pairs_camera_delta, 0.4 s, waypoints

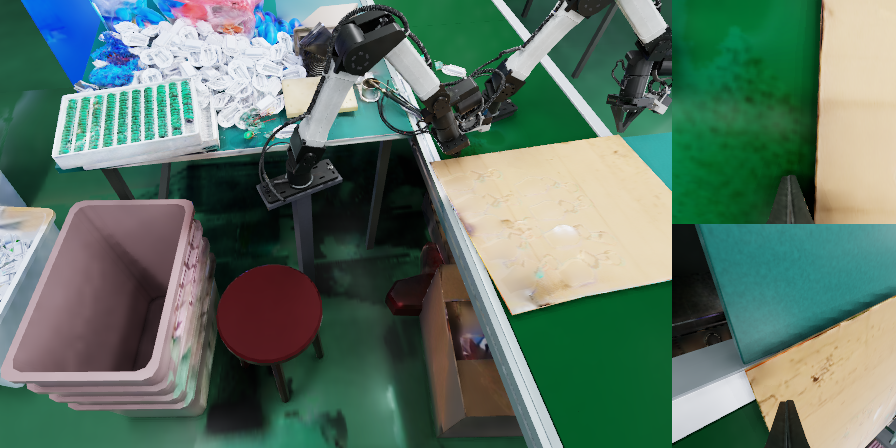R 815 -274 1167, 0 91 41, 7 41 -91, 0. L 336 -198 1143, 46 44 77, 26 76 -59, 0. Camera 818, 2 -58 -81

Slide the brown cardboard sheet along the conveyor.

R: position x=+0 y=+0 z=+0 | L: position x=+0 y=+9 z=-13 rotation rx=-8.3 ry=+0.4 rz=+2.0
